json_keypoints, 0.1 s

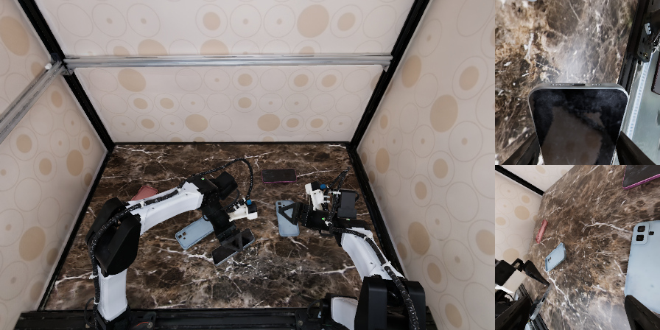R 290 -206 150, 48 73 -49, 21 -64 -74, 94. L 215 -29 110, -35 -47 -81, -82 -26 51, 71. Camera -130 -54 900, 64 -2 -77, -1 -100 1
{"right": {"points": [232.1, -293.2, 208.9, 277.7, -169.6, 192.1, 301.4, -242.3, 107.7]}, "left": {"points": [257.2, 27.3, 207.1, 178.0, -41.0, 132.8, 252.7, -17.1, 86.8]}}

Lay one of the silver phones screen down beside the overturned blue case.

{"right": {"points": [229.9, -284.7, 202.8, 261.7, -155.9, 212.0, 284.8, -205.4, 111.3]}, "left": {"points": [270.7, 48.4, 217.6, 200.4, -41.8, 166.4, 250.0, -23.6, 117.2]}}
